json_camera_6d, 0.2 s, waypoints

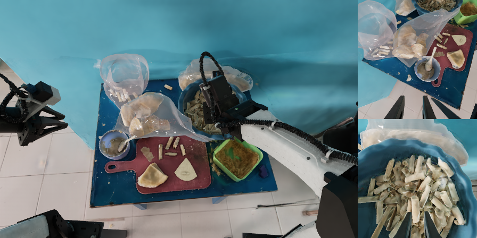R 127 -39 706, 7 -20 98, 99 -12 -10, 17. L -300 6 558, 62 3 79, 47 78 -40, 24. Camera 735, 0 -46 -89
{"right": {"position": [0.127, -0.039, 0.706], "rotation": [-0.135, -0.973, -0.187, 0.988, -0.118, -0.098], "gripper": 0.017}, "left": {"position": [-0.300, 0.006, 0.558], "rotation": [0.630, -0.622, -0.465, 0.474, 0.782, -0.405], "gripper": 0.024}}

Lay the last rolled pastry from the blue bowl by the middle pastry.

{"right": {"position": [0.126, -0.042, 0.729], "rotation": [-0.147, -0.974, -0.171, 0.986, -0.131, -0.105], "gripper": 0.018}, "left": {"position": [-0.299, 0.006, 0.558], "rotation": [0.625, -0.623, -0.471, 0.471, 0.782, -0.409], "gripper": 0.024}}
